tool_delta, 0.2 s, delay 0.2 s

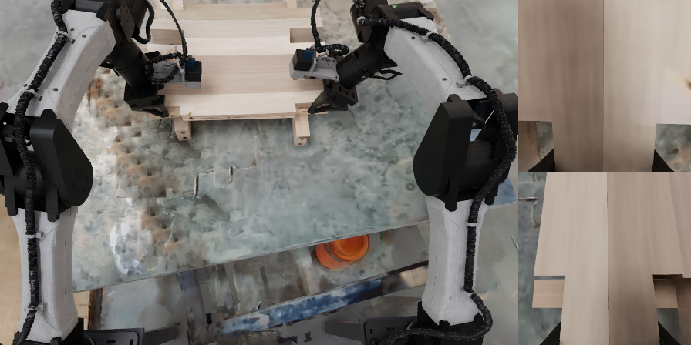R 128 654 424, -58 81 -4, -4 3 100, 56. L -180 655 411, 26 96 -1, 4 -2 -100, 56. Camera 723, 2 93 36, 100 -3 0

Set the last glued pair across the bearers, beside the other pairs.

R491497505499499500488 L501502509500502500488
